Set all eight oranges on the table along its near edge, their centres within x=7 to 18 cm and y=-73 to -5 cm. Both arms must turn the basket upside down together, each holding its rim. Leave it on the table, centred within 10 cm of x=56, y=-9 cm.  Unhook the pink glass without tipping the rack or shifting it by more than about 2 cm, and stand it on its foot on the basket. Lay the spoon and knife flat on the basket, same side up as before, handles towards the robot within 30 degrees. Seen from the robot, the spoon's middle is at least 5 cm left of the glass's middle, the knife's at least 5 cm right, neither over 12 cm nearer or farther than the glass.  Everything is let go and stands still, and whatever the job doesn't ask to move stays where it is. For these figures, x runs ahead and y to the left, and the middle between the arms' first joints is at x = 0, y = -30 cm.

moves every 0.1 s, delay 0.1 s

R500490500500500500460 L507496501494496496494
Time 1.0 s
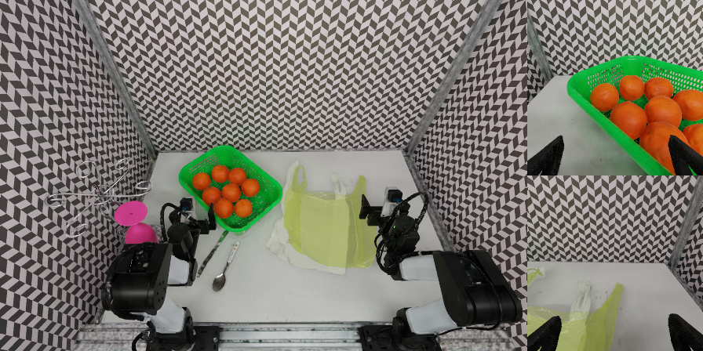C551 R594687379503510599600496498095 L443695376502515599600500498096

R500480500500500500460 L514492502489493492494
R500469500501500500473 L519486505485490488500
R500462502501500500492 L515489506482486487500
R500467502 L511504502476484486500
R500473501497500500500 L510513498472483487500
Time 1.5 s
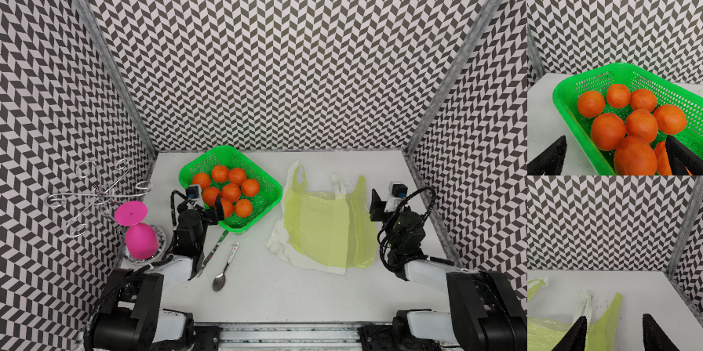C551 R594677378503507600600496498049 L452686379500522597599489503090

R501482499493497500500 L510513496473482487500
R501486498490494501500 L510509496474482487500
R501491498487489502500 L509509495476482487500
R498495497485485503500 L509513495475482487500
R495500496482481504500 L508518493475483488500
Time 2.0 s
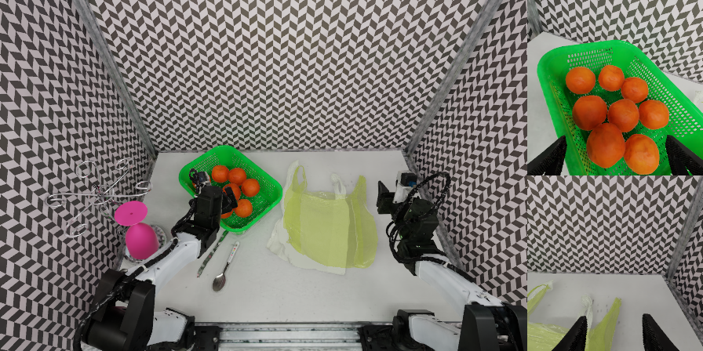C551 R597667378497514599600498503048 L461685381492551586593473525090

R491502495481479504500 L507517492475484488500
R489500493482478504500 L506516491476484488500
R488500492482477504500 L507514491477484488500
R488503491481477505500 L510515491477485487500
R489505490481477505500 L512516491477486487500
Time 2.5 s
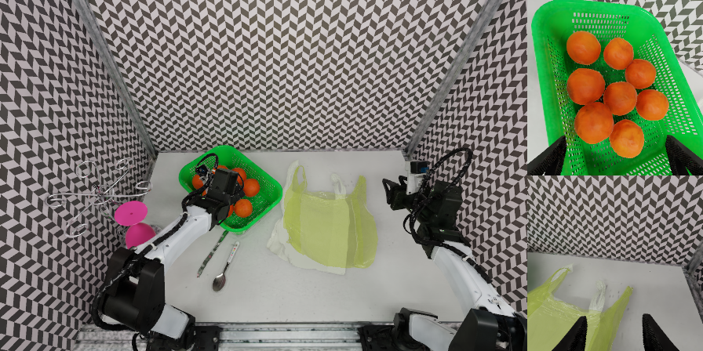C551 R597665378479530593598504521048 L465687382489571570583469545090

R489504488481477505500 L513517490477486486500
R489503486482477506500 L514517489477486486500
R489501486482477506500 L514517489476486486500
R489501484482477506500 L514516490476487486500
R489500483482477506500 L514515489476487486500
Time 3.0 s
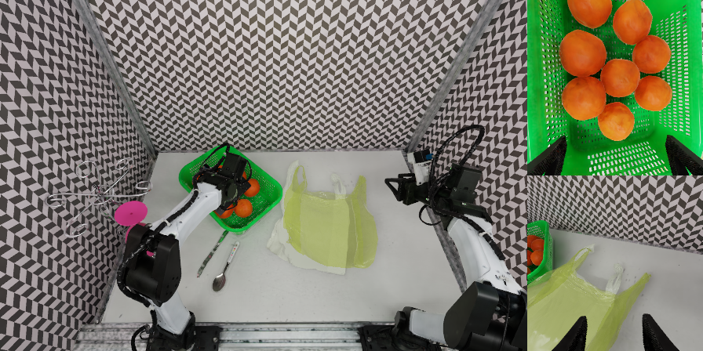C551 R598664378455548575589516543048 L473691383495588547568468566090

R489499481482477507500 L513515488476487487500
R489499480482477508500 L511515488476486487500
R489499479481478508500 L511515488476486487500
R488500479486484508500 L506512487481489491500
R487499479490489507500 L502508487487493495500
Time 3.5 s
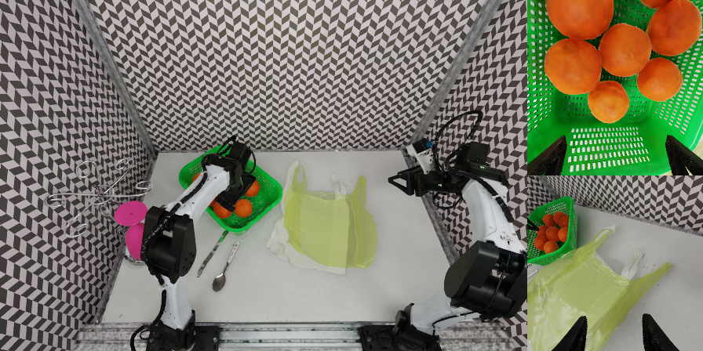C551 R598663378439559553577528558048 L479695383506596526553475581090

R488498480494494506500 L498505488491496498500
R492495487497496505500 L497503491494497499500
R494493492499497505500 L496502494495497500500
R495493494499498505500 L496502495496498501500
R495492495500498505500 L495502496496498501500
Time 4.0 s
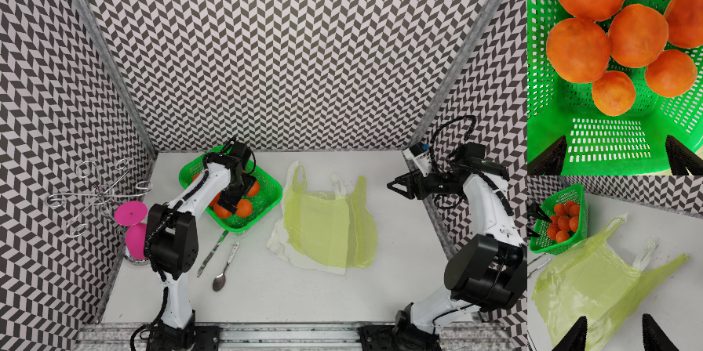C551 R596665374436561547574533559048 L480696381508597522550477583090

R496492496500498505500 L495501496496498501500
R496492497500498504500 L495501496496498501500
R496492497500499504500 L495501497497498501500
R497493497500499504500 L495502497497498501500
R496494496499499505500 L495502497497498501500
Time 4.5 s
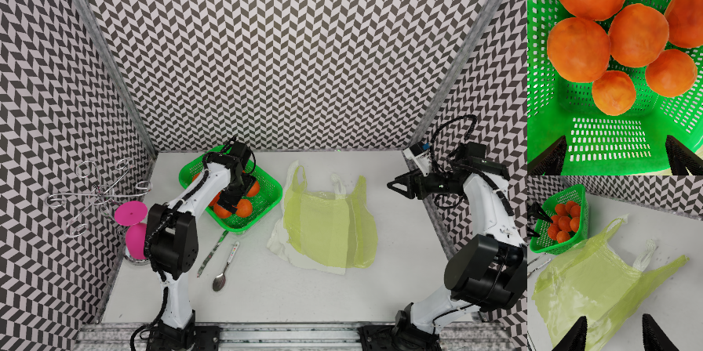C551 R596664374436560547574532560048 L480696381508597522550477583090

R496494496499499505500 L495502496496498501500
R496494496499499505500 L495502496496498501500
R496494496499499505500 L495502496496498501500
R496494496499499505500 L495502497497498501500
R496494496499499505500 L495502497497498501500
R496494496499499505500 L495502497497498501500
R496494496499499505500 L495502496496498501500
R497495497500499504500 L495502496496498501500
R498496499 L496502497497498501500
R499498499 L497502497497499501500
L497502498
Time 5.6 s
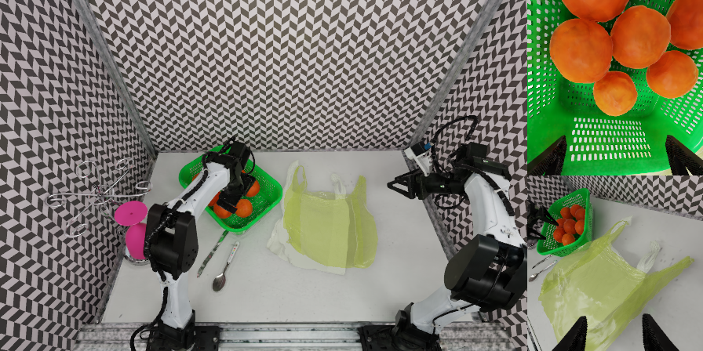C551 R595663373433558547572535560048 L479696381508597521550478584090

L497502498
L498502498
L498502498
L498502498
L498502498
L498502498
L498502498
L498502499
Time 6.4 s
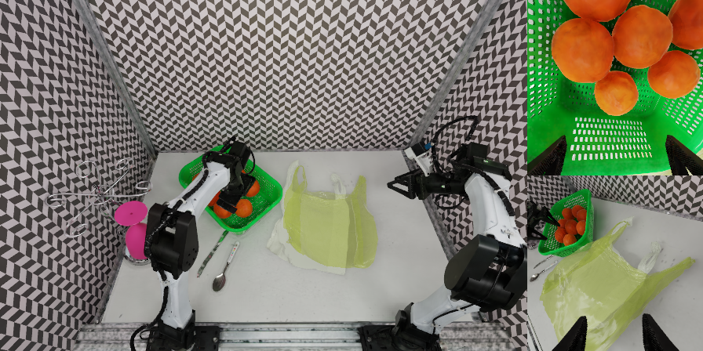C551 R595662373433557547572535560048 L479696380507598520550479584090

L498501499
hold
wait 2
L501511505
L502524510
L502536512
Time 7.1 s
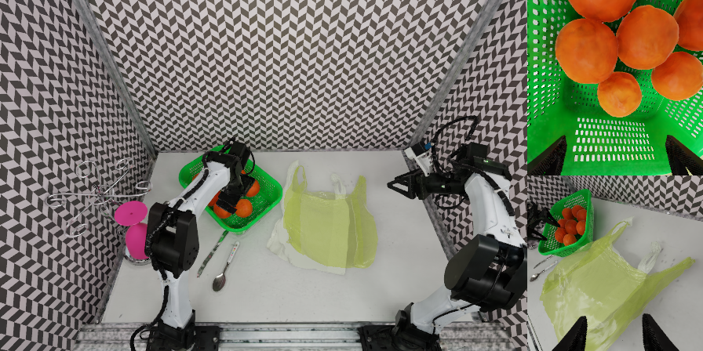C551 R595662373433557547572535560048 L479697380507598519549481585090

L503541511
L502533507
L503526507
L503521507
L502522505
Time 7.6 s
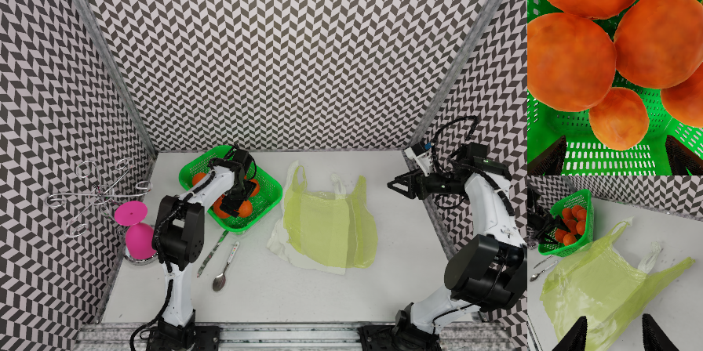C551 R595662373433557547572535560048 L480709384506598518549481585090

L501522503
L501520502
L500517501
L500516501
L500516500
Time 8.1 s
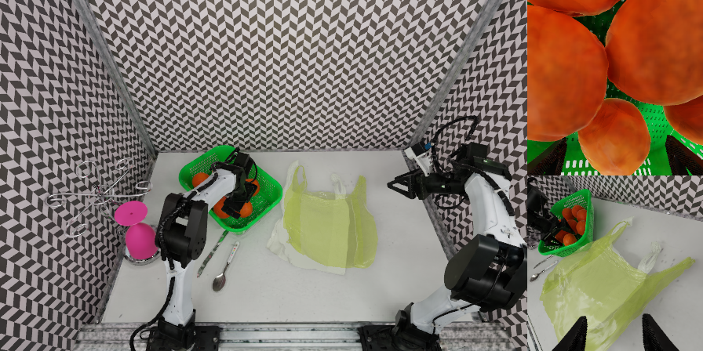C551 R595662373433557547572535560048 L480714386507598519549480585090

L500516500
L500515499
L499513497
L499510497
L499508497
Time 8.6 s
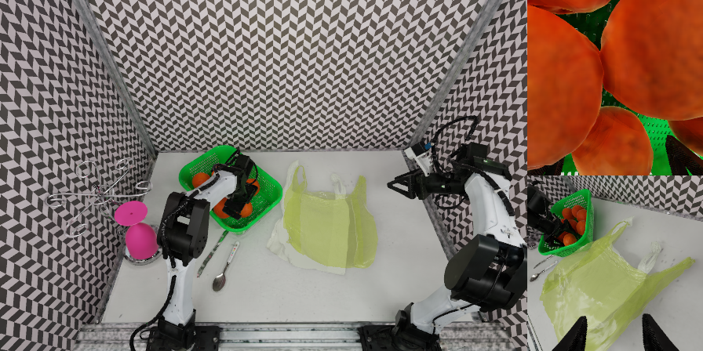C551 R595662373433557547572535560048 L480717386507598519549480585090

L499508497
L499508496
L499508496
L499508496
L499508496
L499508496
L499508496
L499507496
L499506497
L500504498
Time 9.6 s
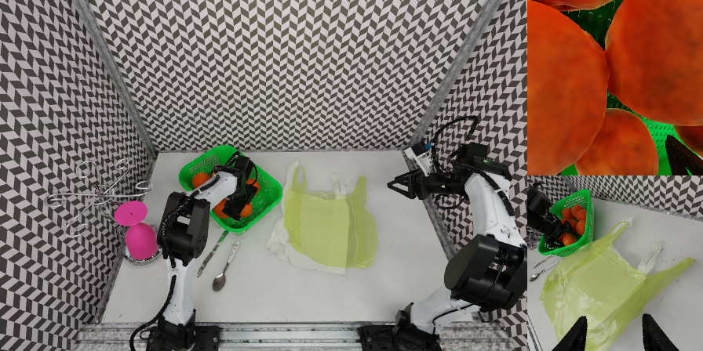C551 R595662373433557547572535560048 L480718386507598519549480585090

L500503499
L500503499
L500502499
L499502499
L500502498
L500502498
L499502498
L500502498
L500502499
L500502499
L500502499
L500502499500500500495
L500502499500500500495
L500502499500500500490
L500502498500500500490
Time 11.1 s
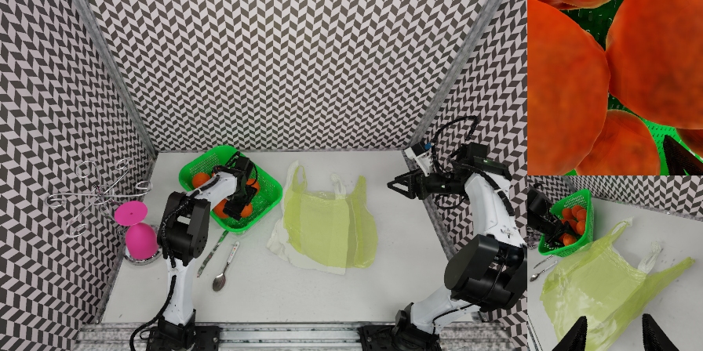C551 R595662373433557547572535560048 L480719386507598519549480585084

L499502498500500500490
L499501499500500500490
L500499500500500500490
L500499500500500500490
L500499500500500500490
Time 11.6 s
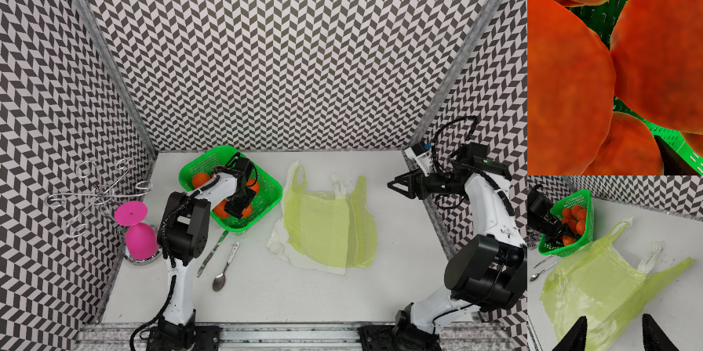C551 R595662373433557547572535560048 L480719386507598519549480585066

L500499500500500500490
L500499500500500500490
L500499500500500500490
L500499500500500500495
L500499500500500500495
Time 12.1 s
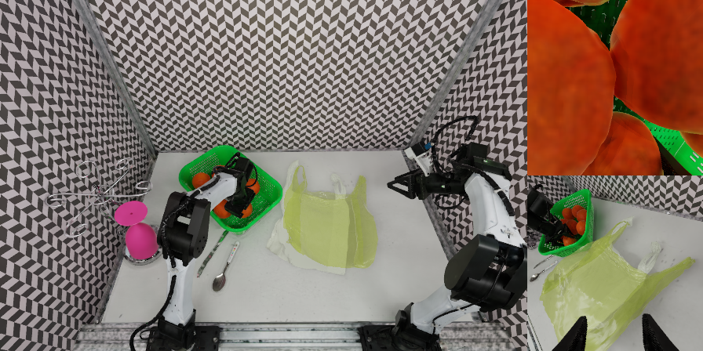C551 R595662373433557547572535560048 L480719386507598519549480585058

L500499500500500500495
L500499500500500500505
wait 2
L499482497
L498464494
L497448492
L497433492
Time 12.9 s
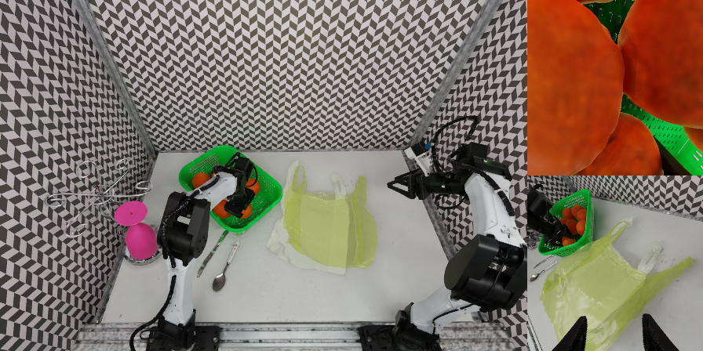C551 R595662373433557547572535560048 L480718384506598516549483586059

L500425491505504500500
L501425487505508502500
L511428482508521506500
L518430479511533511500
L538445472515545512500
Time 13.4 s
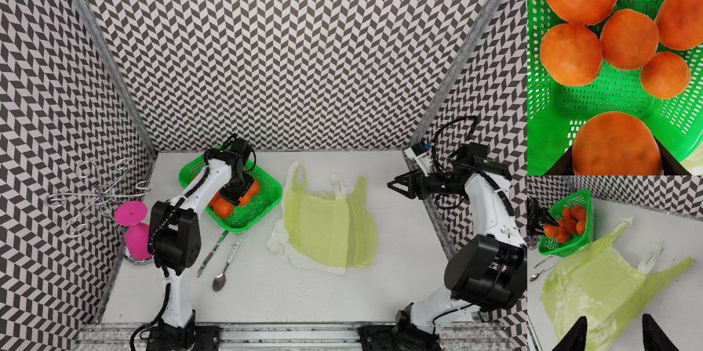C551 R595662373433557547572535560048 L482691382507597523560478577059

L551459468518551512500
L560474465520554511500
L565484466521555511500
L568486471523555509500
L570484475524556507500
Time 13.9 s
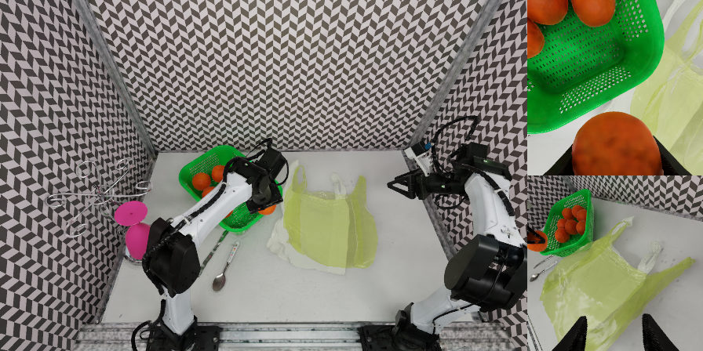C551 R595662373433557547572535560048 L504684366514594531595478523059

L571483475525556506500
L572482474526556504500
L572486471526556503500
L572491469526555502500
L571498466526555500500
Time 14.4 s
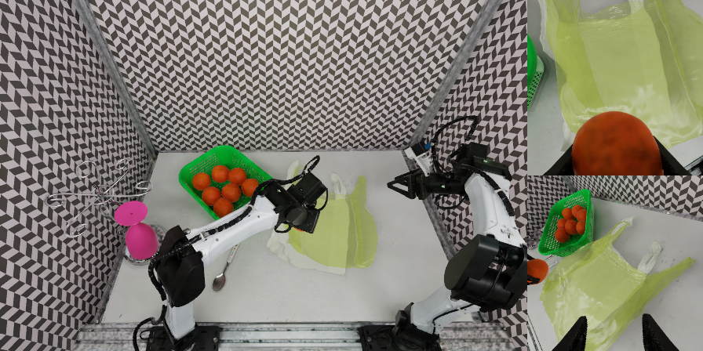C551 R595662373433557547572535560048 L534682350534587535583490444059

L572506463526555498500
L573513459525555497500
L575513457525555495500
L576511455525555493500
L576509453524556492500
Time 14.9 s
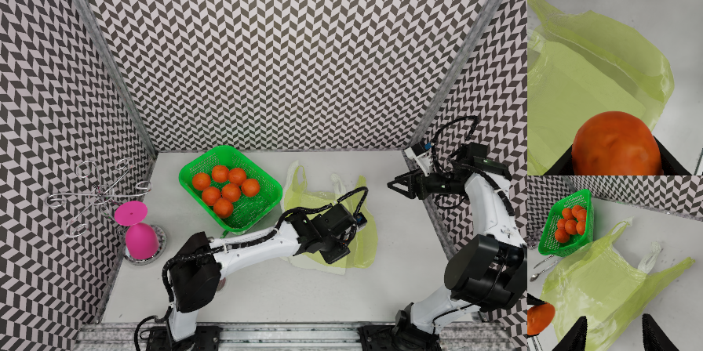C551 R595662373433557547572535560048 L556690335552581527535508407059

L576509453524557491500
L577508453524558491500
L574506465519544489500
L567507475514530489500
L559513486508517490500
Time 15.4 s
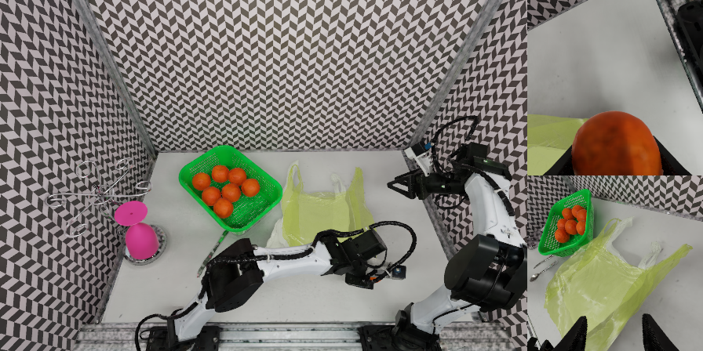C551 R595662373433557547572535560048 L583703318564577505472529409059

L554519494505509491500
L552522497503505492500
L552523497502504492500
L547516496502503492500
L540511495502503493500
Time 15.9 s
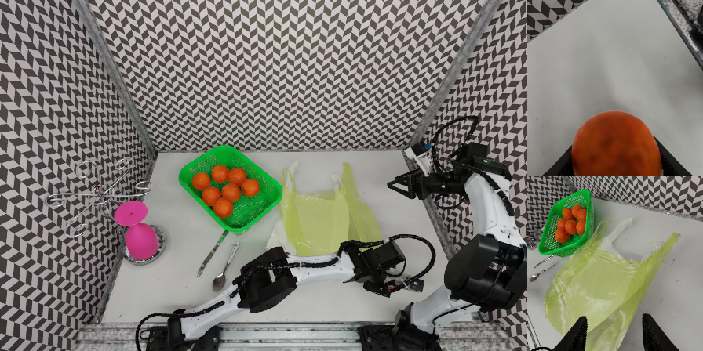C551 R595662373433557547572535560048 L598717319565576503467532411058

L532505494502503494500
L527506494501502495500
L517507493500502497500
L509506493
L504505492
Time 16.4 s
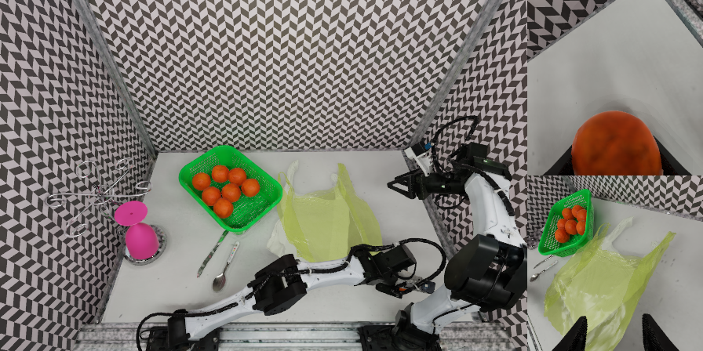C551 R595662373433557547572535560048 L608720319570572504468536412058

L504505492
L504505492
L504504492
L504504492
L504504492
L504504492
L504504492
L504504492
L504504492
L504504492
L503504493
L502504494
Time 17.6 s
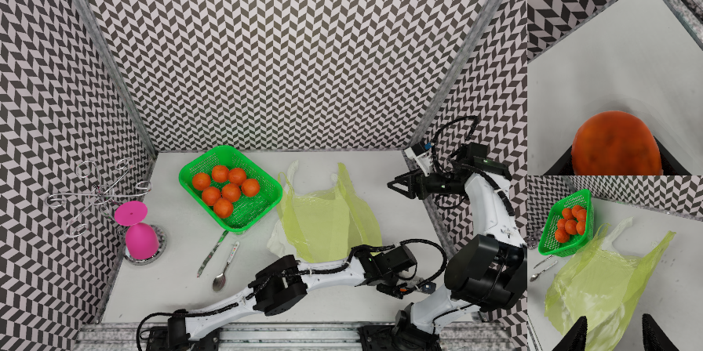C551 R595662373433557547572535560048 L609720318570571504468536413058

L501504496
L500504497
L500504498
L500504498
L500504497
L499504498
L499504498
L499504498
L499504498
L499504498
L499504498499500501531
L499503498499500501531
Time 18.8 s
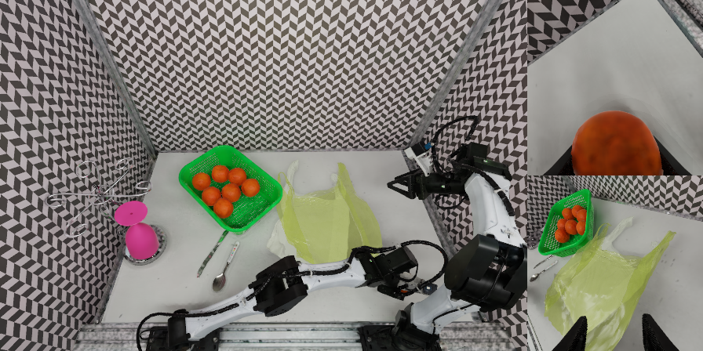C551 R595662373433557547572535560048 L609720318570571503468536413064

L499501498500500501519
L498502498
L487493498
L475483497
L461468497
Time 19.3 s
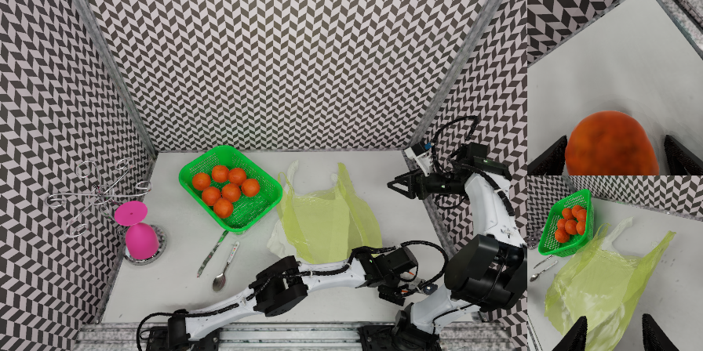C551 R595662373433557547572535560048 L609720318571570503468536412088

L452453498
L450434501
L451415504502501494500
L451403507503500491500
L448403509503500491500
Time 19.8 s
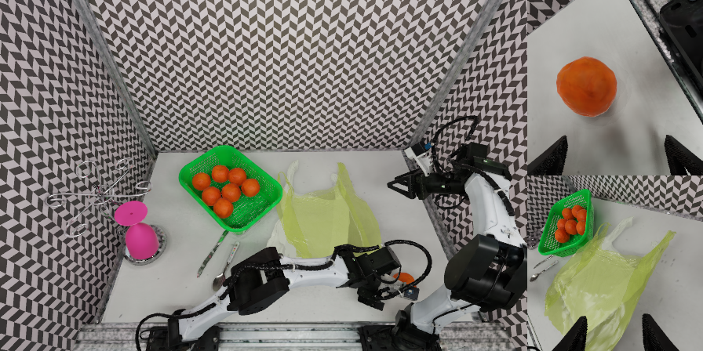C551 R595662373433557547572535560048 L587707313565576500464531412089

L442416514502498494500
L436430516501497497500
L430453532499489502500
L426471545497482505500
L425483555495477508500
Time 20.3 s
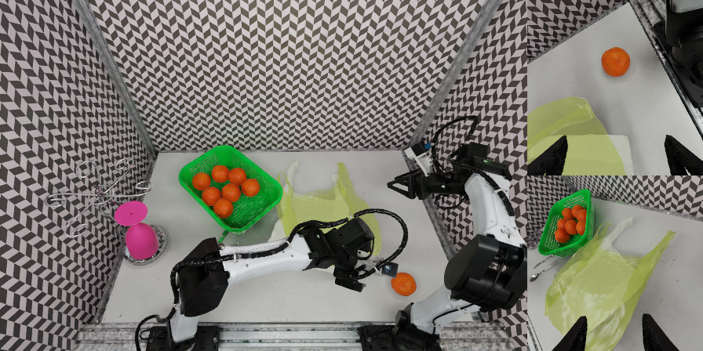C551 R595662373433557547572535560048 L567684320567574505471532410089

L424489558494474509500
L424489558494474509500
L423487556495474509500
L423486555495474509500
L423484554495474509500
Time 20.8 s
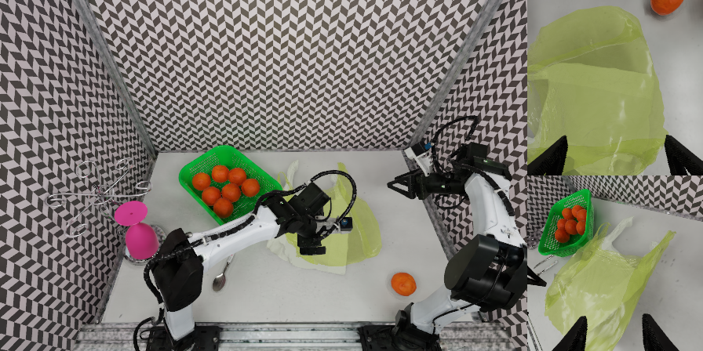C551 R595662373433557547572535560048 L537685346550585517502518402089

L425480555496474508500
L427479555497474508500
L427485554496474509500
L426493552494474511500
L425496551493474512500
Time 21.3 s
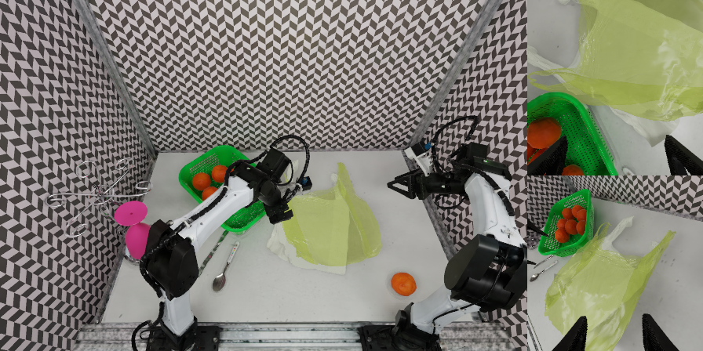C551 R595662373433557547572535560048 L512681368536590525531514406089

L424495550493474512500
L425498546493475512500
L426502542492476512500
L433513531490478511500
L440520522489481509500
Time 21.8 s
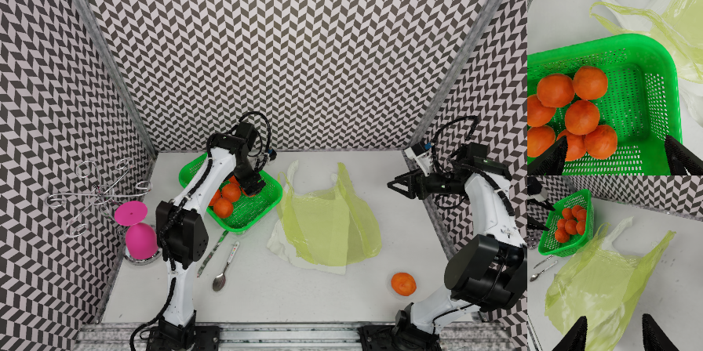C551 R595662373433557547572535560048 L486684391516596525559511420089

L445526514488483508500
L449526514488483507500
L463514508493488505500
L476502501497493504500
L487491494499497503500
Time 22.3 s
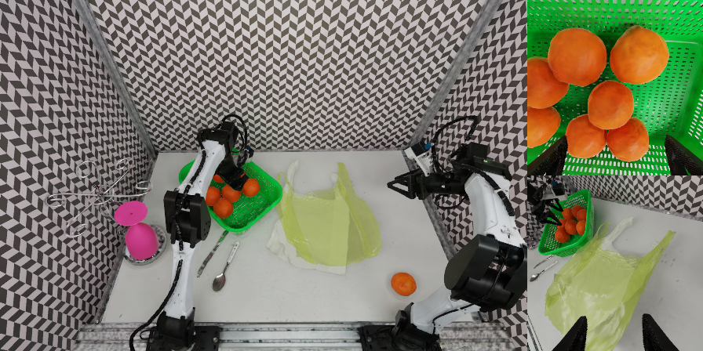C551 R595662373433557547572535560048 L468697400505599512574505433089

L492487495501498502500
L492487496
L493487497
L493487497
L493487496
L492487496
L492487496
L492487496
L492487496
L492487496
L494500499
L496514501
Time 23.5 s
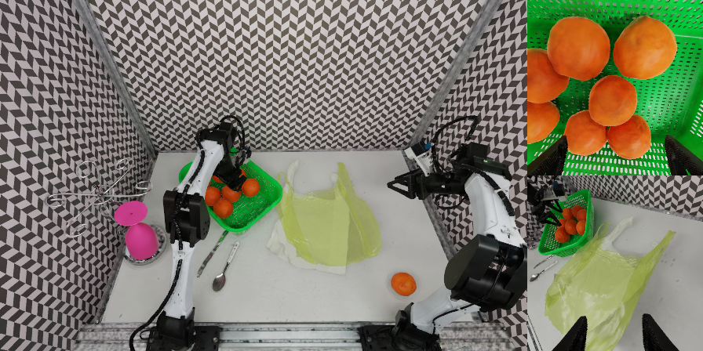C551 R595662373433557547572535560048 L468698399505599511574504433089

L497526504502500502500
L498524508504500502500
L498512511506500501500
L498510511506500501500
L496512509504500501500
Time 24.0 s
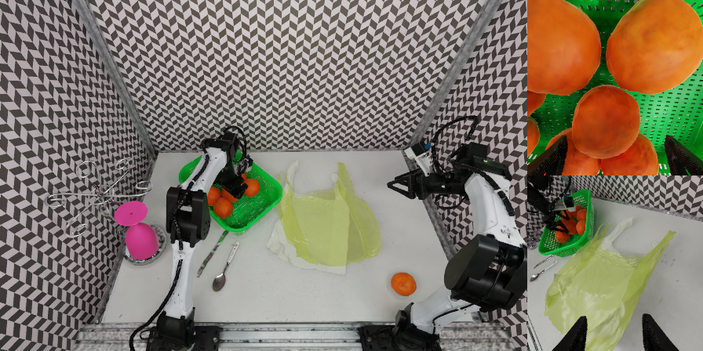C551 R595662373433557547572535560048 L469709399504599509574503433089

L496514506503500502500
L495513504
L495511503
L495508503
L495507503
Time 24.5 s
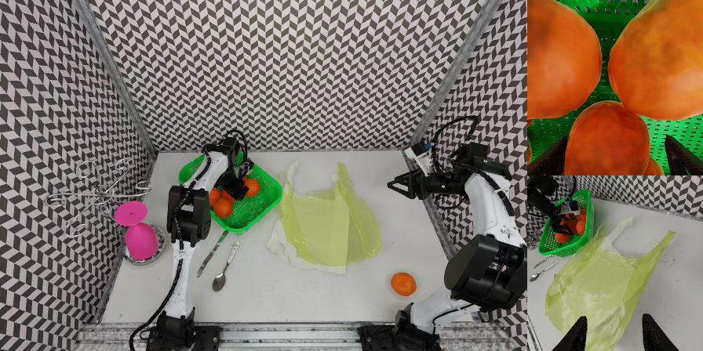C551 R595662373433557547572535560048 L469715401505599511574504433089

L495507502
L495507502
L494507501
L494504500
L494501499
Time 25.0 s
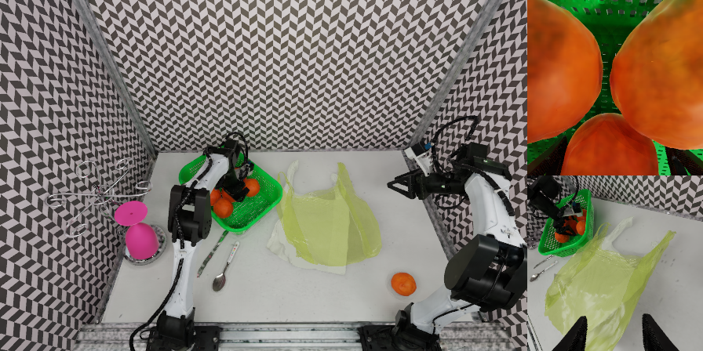C551 R595662373433557547572535560048 L469719402505599512574504433089

L494499500
L494498499
L494498498
L494498498
L494498498
L494498498
L494498498
L494498498
L494498498
L494498498
